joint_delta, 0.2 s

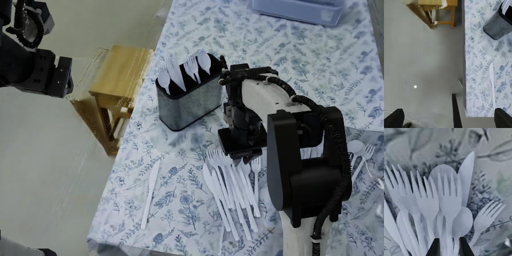R joints 21 120 93 -64 0 -4, 367 -90 44, -2 0 -100, 42 -91 -1, 20. L joints 13 78 99 -83 5 11, 283 278 303, 48 2 -88, 2 -100 -2, 94. Camera -143 -79 777, 62 13 -78, 20 -98 0

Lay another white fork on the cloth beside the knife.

R499500488516499500500
